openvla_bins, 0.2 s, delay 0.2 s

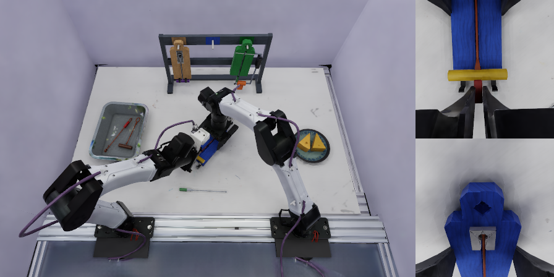R 19 10 1065, 1 46 89, 78 56 -29, 72. L -55 77 988, 43 -13 89, 78 55 -29, 10. Camera 966, -1 -46 -89

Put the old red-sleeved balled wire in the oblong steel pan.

128 128 128 128 128 128 92 128 129 128 130 129 127 0
